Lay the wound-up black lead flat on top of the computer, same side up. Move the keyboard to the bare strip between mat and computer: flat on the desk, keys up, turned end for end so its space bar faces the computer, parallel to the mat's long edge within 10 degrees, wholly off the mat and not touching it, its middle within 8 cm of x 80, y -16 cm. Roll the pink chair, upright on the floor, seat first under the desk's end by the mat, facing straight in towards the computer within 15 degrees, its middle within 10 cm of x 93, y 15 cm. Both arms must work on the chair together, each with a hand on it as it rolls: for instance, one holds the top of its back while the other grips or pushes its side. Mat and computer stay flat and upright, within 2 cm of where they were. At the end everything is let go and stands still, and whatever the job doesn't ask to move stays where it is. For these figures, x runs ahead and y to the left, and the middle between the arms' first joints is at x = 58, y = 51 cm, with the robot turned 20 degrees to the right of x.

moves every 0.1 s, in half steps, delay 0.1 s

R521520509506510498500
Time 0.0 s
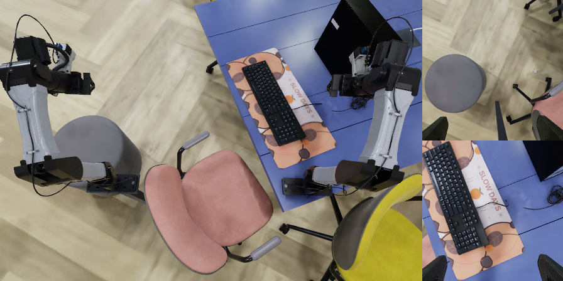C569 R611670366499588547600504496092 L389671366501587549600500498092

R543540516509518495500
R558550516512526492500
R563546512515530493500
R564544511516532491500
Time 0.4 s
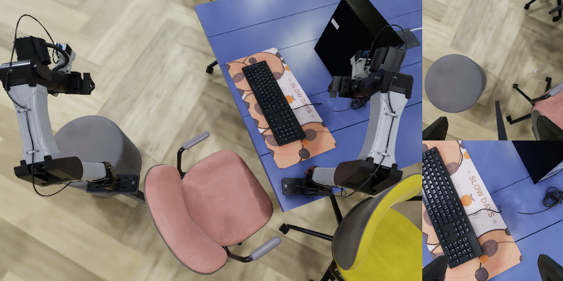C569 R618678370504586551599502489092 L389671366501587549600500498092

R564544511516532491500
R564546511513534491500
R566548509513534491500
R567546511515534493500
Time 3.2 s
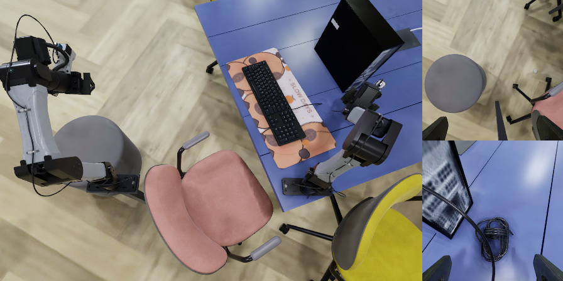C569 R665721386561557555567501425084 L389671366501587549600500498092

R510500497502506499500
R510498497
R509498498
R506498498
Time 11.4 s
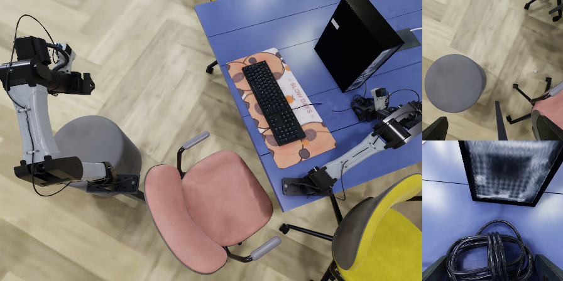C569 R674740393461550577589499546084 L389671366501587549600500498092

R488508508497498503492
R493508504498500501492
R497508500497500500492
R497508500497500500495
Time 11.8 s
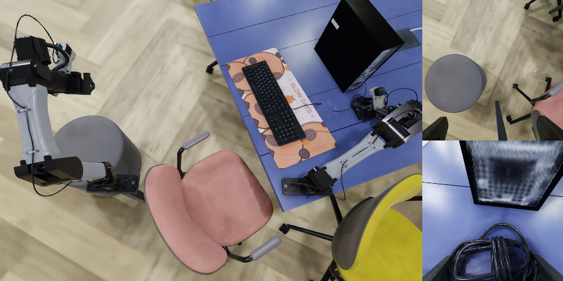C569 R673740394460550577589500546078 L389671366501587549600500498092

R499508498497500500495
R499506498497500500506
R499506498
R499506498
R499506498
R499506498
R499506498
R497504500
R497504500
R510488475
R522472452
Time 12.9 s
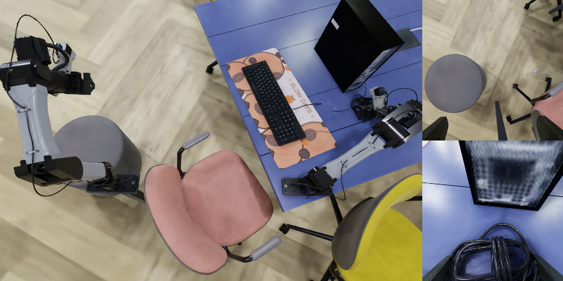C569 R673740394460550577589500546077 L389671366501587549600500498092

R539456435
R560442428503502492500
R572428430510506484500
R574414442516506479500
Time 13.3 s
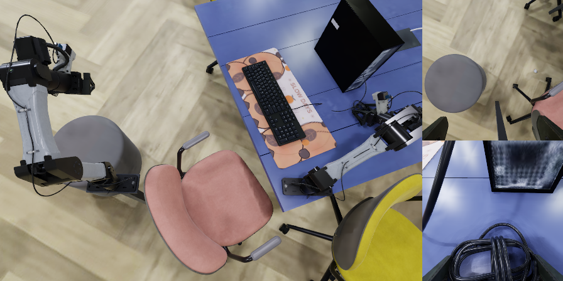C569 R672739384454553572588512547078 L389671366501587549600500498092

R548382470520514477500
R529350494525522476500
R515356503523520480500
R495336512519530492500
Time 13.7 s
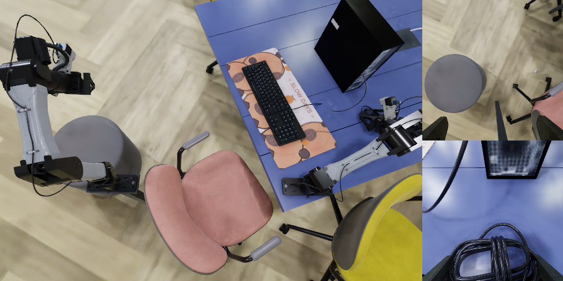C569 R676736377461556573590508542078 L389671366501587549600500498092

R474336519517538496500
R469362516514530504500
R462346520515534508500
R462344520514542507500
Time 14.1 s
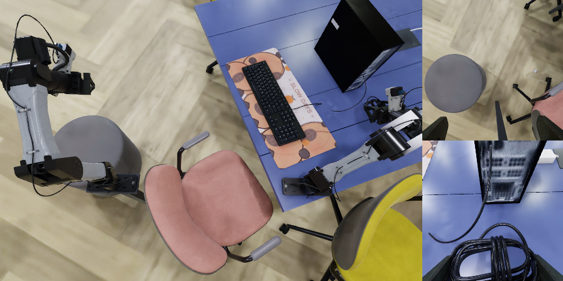C569 R673718379478555580596499527078 L389671366501587549600500498092

R447328519512548508500
R464352513514536507500
R467354510515538505500
R464362507512544505500
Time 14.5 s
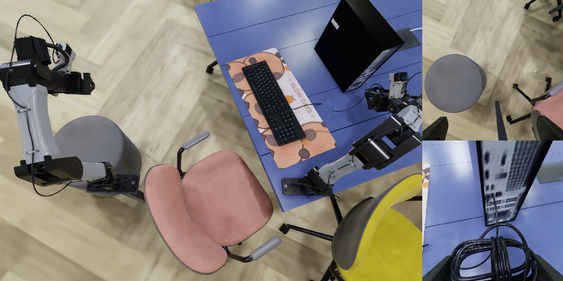C569 R666700383493554584600499509078 L389671366501587549600500498092

R449342514513548502500
R467356507517536498500
R473354502517540498500
R471348506514546498500
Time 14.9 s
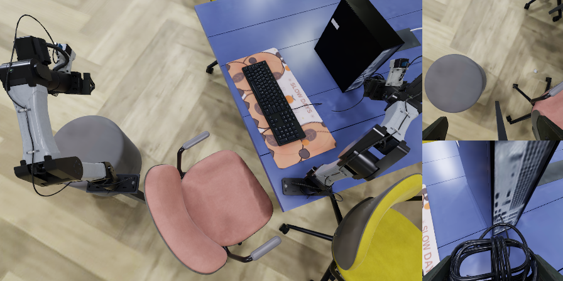C569 R657688386508555583600501490078 L389671366501587549600500498092

R478354508518536493500
R485326513526538488500
R488326513525540489500
R491352511523532490500
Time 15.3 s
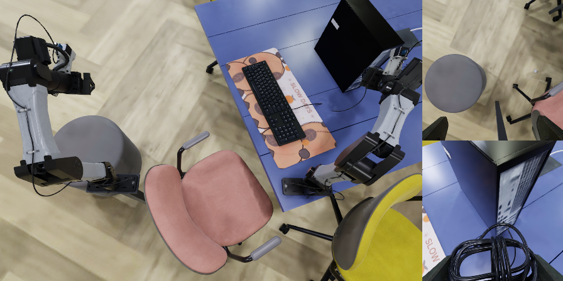C569 R652678389521559578596502473078 L389671366501587549600500498092

R502358524525528489500
R514374535520530493500
R522386560520524493500
R533404566522520495500
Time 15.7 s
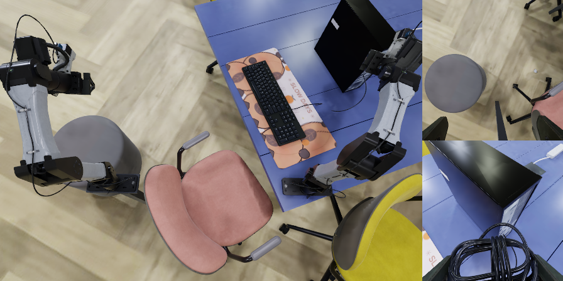C569 R650667396532557576592499462078 L389671366501587549600500498092

R534418549520514496500
R534426549520510496500
R534422558522504495500
R536422567522502495500
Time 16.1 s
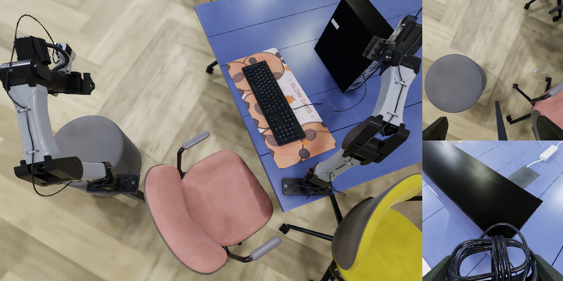C569 R656666408537557573589499455077 L389671366501587549600500498092

R524426543522500495500
R520428536520500496500
R520430536520498496500
R522434541520498496500
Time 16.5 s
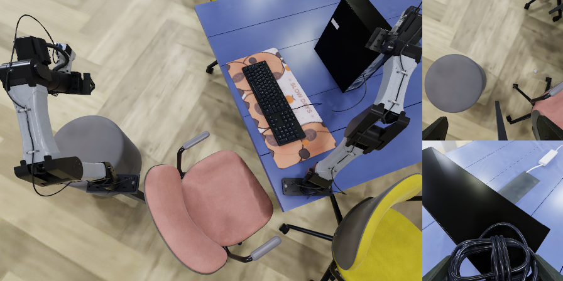C569 R661667417538556574589499454078 L389671366501587549600500498092

R517434533520498496500
R510434518517498496500
R508436512516498497500
R508440512516498497500
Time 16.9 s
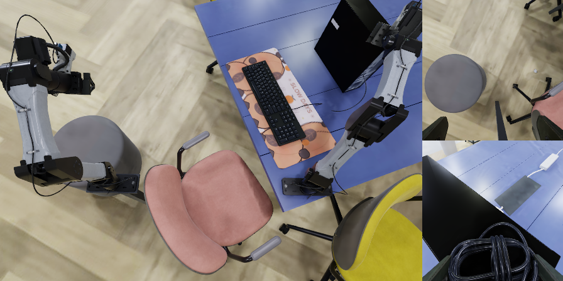C569 R664667423539555574589499454078 L389671366501587549600500498092

R508442512517498496500
R508444512516498497500
R508448512516498497500
R508450512516498497500
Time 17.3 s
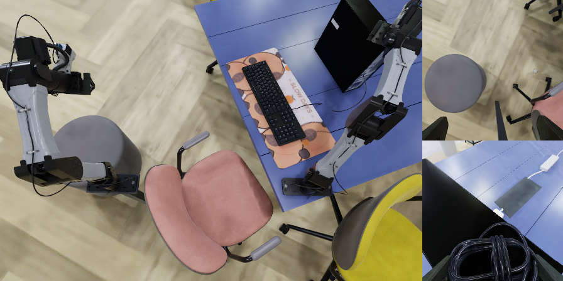C569 R665667425539554575589499454078 L389671366501587549600500498092

R506452510514498498500
R507452508514498498500
R504450505513498497500
R503450500513498497500
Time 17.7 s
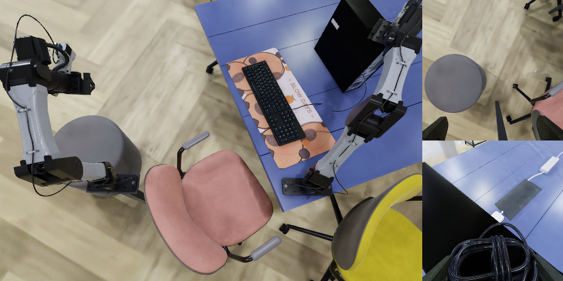C569 R666667427539553575589499454078 L389671366501587549600500498092

R502450499513498497500
R502452499511498498500
R502452499511498498500
R500452497511498498500
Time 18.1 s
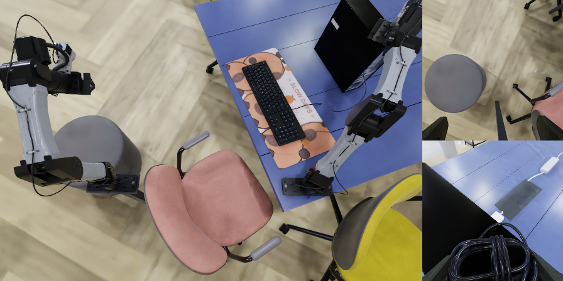C569 R666667428539553575589499454078 L389671366501587549600500498092

R499454496511498498500
R500462494510498499500
R500468494509498498500
R498472494507500499500
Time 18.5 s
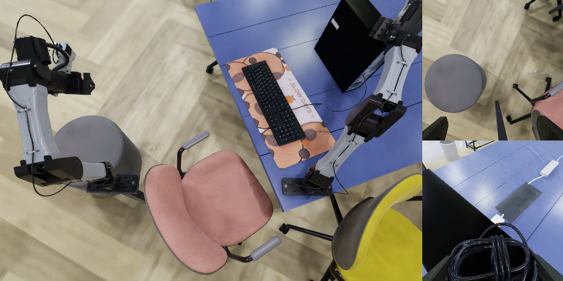C569 R666665428539552576589500455078 L389671366501587549600500498092

R498474494506500498500
R499478493
R499478493
R499480493
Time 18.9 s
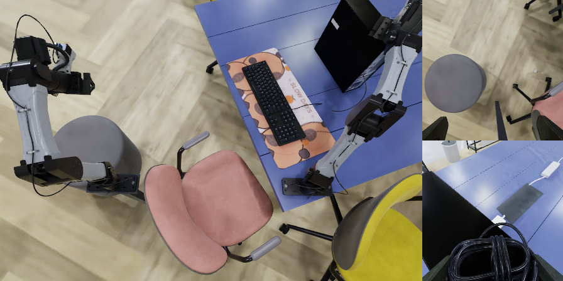C569 R666664428538550577589501455078 L389671366501587549600500498092

R500486494
R502496496
R503504500
R503506500
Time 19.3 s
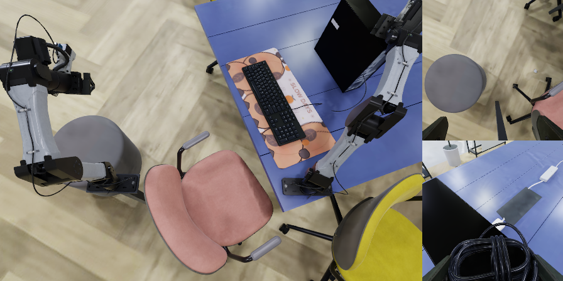C569 R665661427539548578589501455078 L389671366501587549600500498092

R503506500
R503506500
R503506500
R503506500
R501506502
R501506502
R501516502
R501522502
R500532500
R496536495493500504500
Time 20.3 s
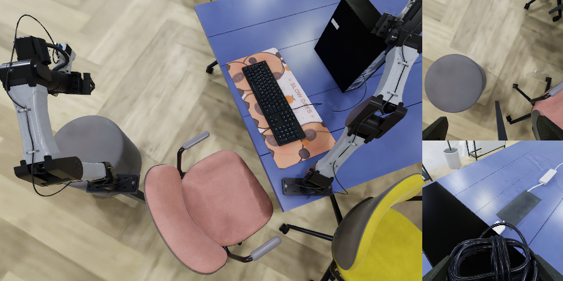C569 R666660428539547579589501455077 L389671366501587549600500498092

R495530494493500504500
R495524494
R495530494
R496532495
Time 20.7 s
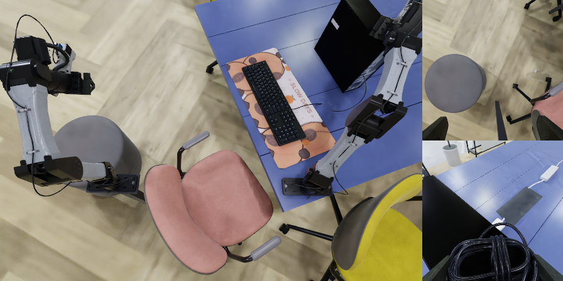C569 R666663428539548578589501455077 L389671366501587549600500498092

R495524494
R495516494
R495510494497500503515
R495508494498500501515
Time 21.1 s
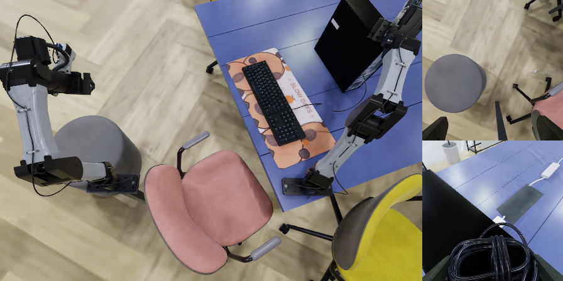C569 R666666428539549578589501455080 L389671366501587549600500498092

R495508494498500501509
R495514494
R497518497
R497520500
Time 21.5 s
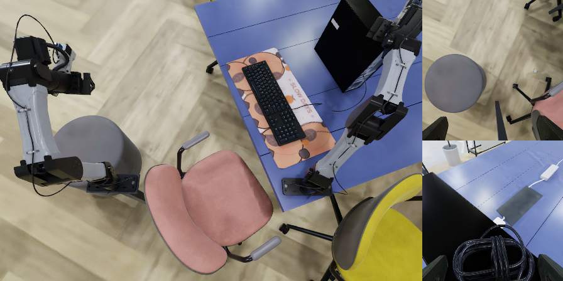C569 R666665427539548578589501455091 L389671366501587549600500498092

R498514501
R498512501
R498506501
R498504501
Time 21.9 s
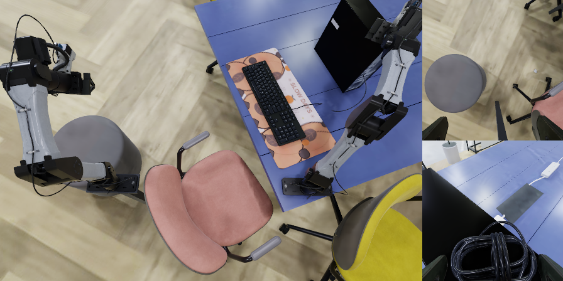C569 R665666427539549578589501455091 L389671366501587549600500498092

hold
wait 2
R489478478498500501500
R477456454
R464442433494496502500
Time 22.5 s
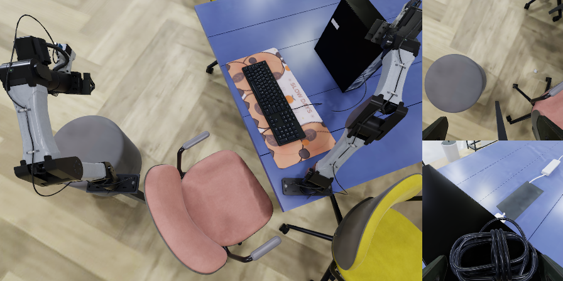C569 R665667426538552577589501455091 L389671366501587549600500498092

R456438424493492501500
R467454446497492500500
R466480451490486501500
R459514443480480504500
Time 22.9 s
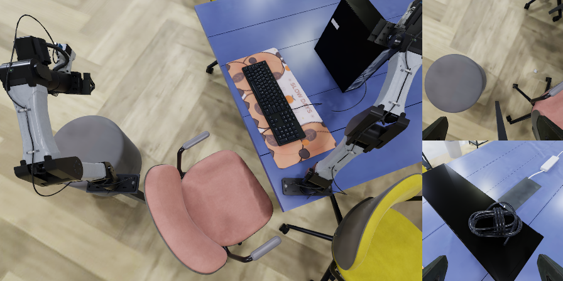C569 R658658415536554576590502457091 L389671366501587549600500498092

R460524444477478504500
R459516443479474503500
R455514438477472504500
R456512443479472503500
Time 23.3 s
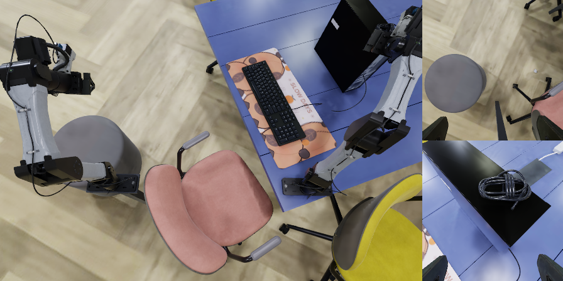C569 R651662405526566570594502465091 L389671366501587549600500498092

R455516444479470503500
R452520441477470504500
R455522444480472504500
R453526448481470503500
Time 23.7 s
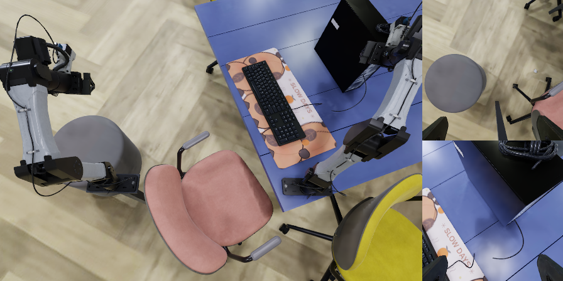C569 R645665396515576563597502474091 L389671366501587549600500498092

R450534448478470505500
R453534454478470505500
R451542461478470505500
R445548460478470505500
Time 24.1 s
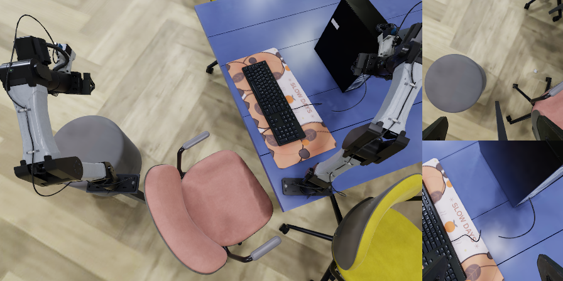C569 R637671386504585553599504487091 L389671366501587549600500498092

R443550462480470507500
R437552467480470507500
R437556470480470507500
R436562468478470508500
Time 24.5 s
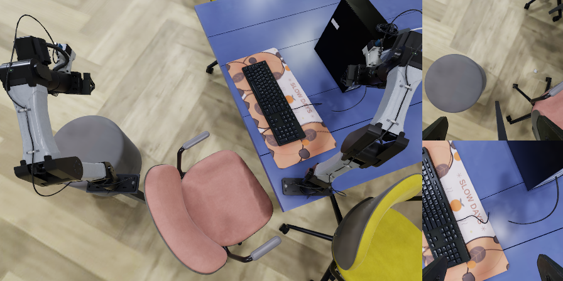C569 R629680380495591542600507497091 L389671366501587549600500498092

R453542479484476506500
R455542481484476506500
R451550479482476507500
R440566473478472508500
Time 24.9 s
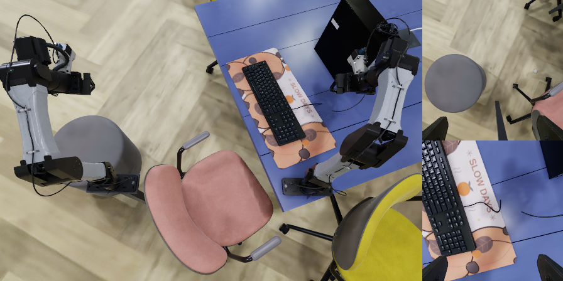C569 R623687377489594533599510504091 L389671366501587549600500498092

R453550479485478507500
R455546481485478507500
R451550479484476509500
R441562477481472508500
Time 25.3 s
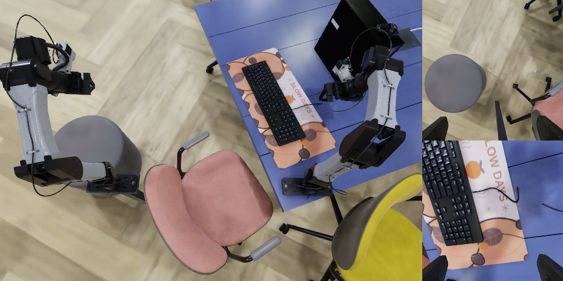C569 R615698372482597519598516512091 L389671366501587549600500498092

R453548485485478507500
R456550485484478509500
R452560483482478510500
R441576477476474512500
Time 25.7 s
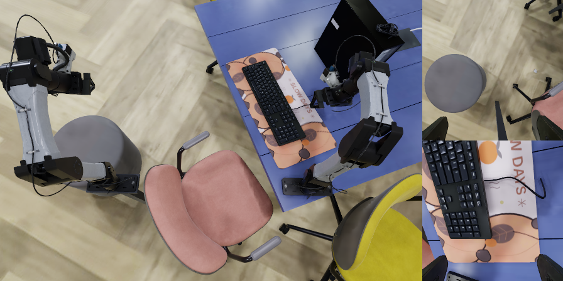C569 R608705369478597509596520520091 L389671366501587549600500498092

R453562482479478510500
R461560486482482510500
R467560489487484509500
R464564486484484509500
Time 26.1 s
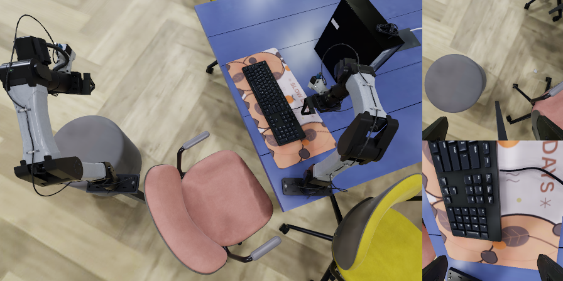C569 R602714366475597499594525525091 L389671366501587549600500498092

R467556486484484509500
R477546491488488508500
R485542495492490507500
R488538495495492507500
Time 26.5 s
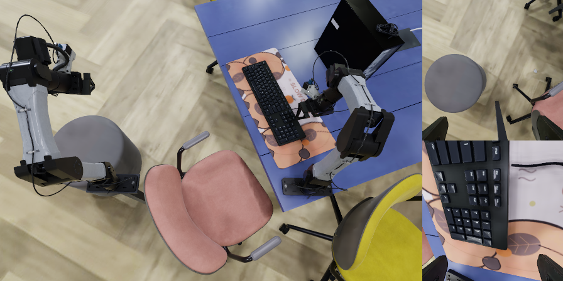C569 R598721365473596493592528527091 L389671366501587549600500498092

R488536495494492505500
R488532495494492505500
R489532496494492505500
R489532493494492505500
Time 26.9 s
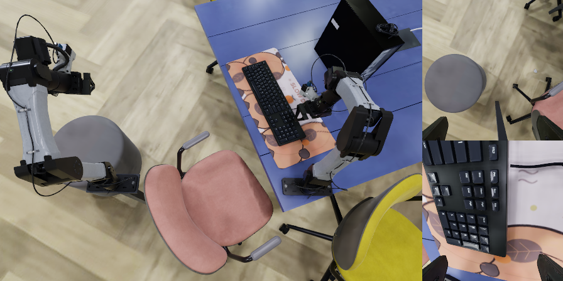C569 R598725365473596493592528528091 L389671366501587549600500498092

R489532493494492505500
R489526493494492505500
R489520493494492505500
R489516493494492505500
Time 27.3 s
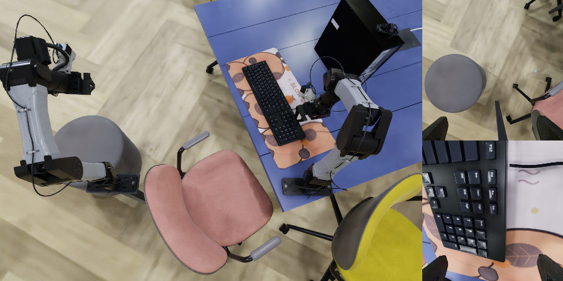C569 R598728365473596493592528528091 L389671366501587549600500498092

R489516496494492505500
R489512496495494504500
R493506498
hold
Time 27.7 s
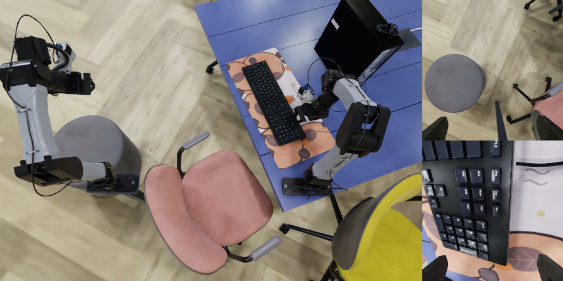C569 R597729364472595490591530529091 L389671366501587549600500498092

hold
hold
R495520497
R489538496
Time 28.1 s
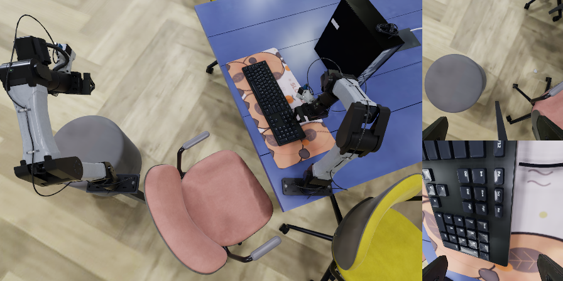C569 R597730364471595490590530530091 L389671366501587549600500498092

R484540490
R482534489
R478516490
R477506491497506500500
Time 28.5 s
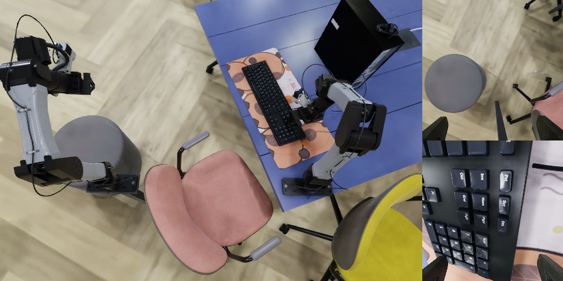C569 R594736363471595490589530533091 L389671366501587549600500498092

R477500491500506500500
R476496494500508500500
R475490492502510499500
R474484494504512499500
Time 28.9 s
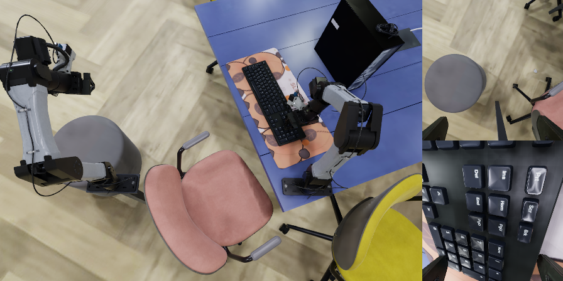C569 R590738361471595487589532533091 L389671366501587549600500498092

R472480495504516499500
R464480492504518502500
R457482490503520503500
R451482489504520505500
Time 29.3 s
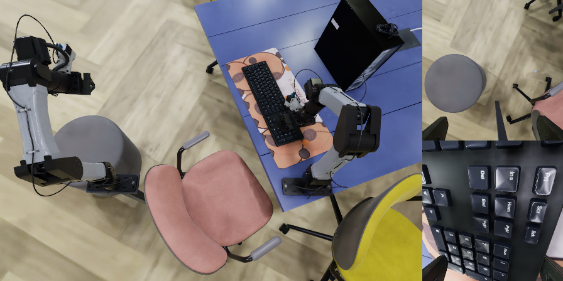C569 R587738360473596489591529529091 L389671366501587549600500498092

R444482487502522506500
R440484485501524507500
R433484486499526508500
R430482486501528510500
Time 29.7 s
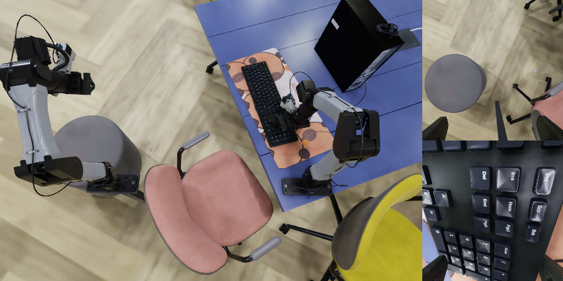C569 R580738358475596492593526524092 L389671366501587549600500498092

R426482487499530511500
R420480487499530511500
R419480488499532511500
R419480488499534511500
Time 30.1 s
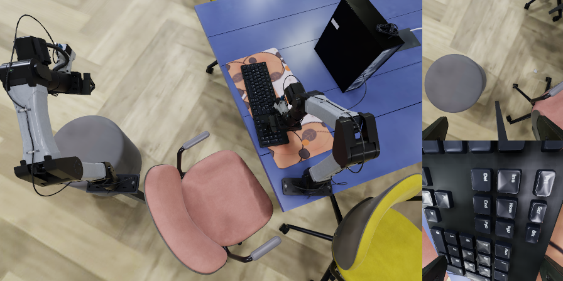C569 R571738356475597496596526515092 L389671366501587549600500498092

R424480488498532513500
R430480489498530513500
R451480492498524513500
R469482498499518511500
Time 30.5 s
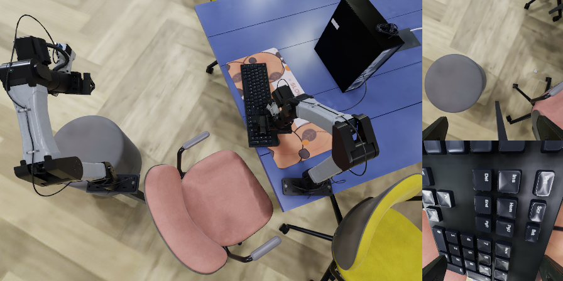C569 R561738355474597499596526505092 L389671366501587549600500498092

R492476499499512511500
R506472498501508510500
R520450499501506510500
R533430501502506509500
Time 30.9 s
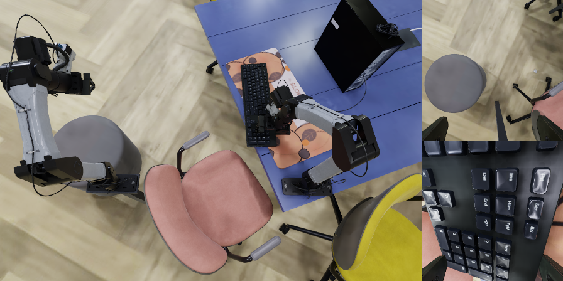C569 R561736354472596498596528500092 L389671366501587549600500498092

R514440541514504498500
R485450584526502491500
R473466604528502481500
R473482604526504475500
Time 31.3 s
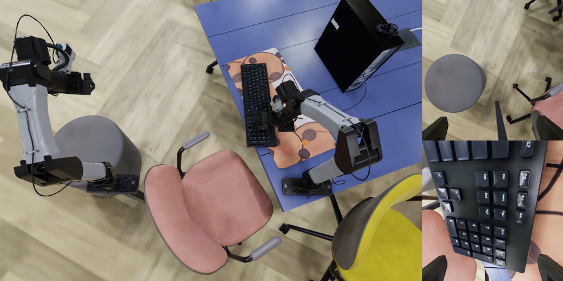C569 R561730357472596499596528500092 L389671366501587549600500498092

R476486605526508472500
R479482608528510471500
R479480610529510470500
R479480610531510471500
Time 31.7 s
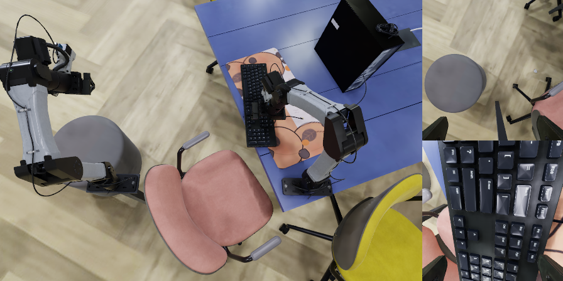C569 R556731368482598506598518504092 L389671366501587549600500498092

R482480608529510470500
R482478605529512470500
R482476605529512470500
R482476605529510470500
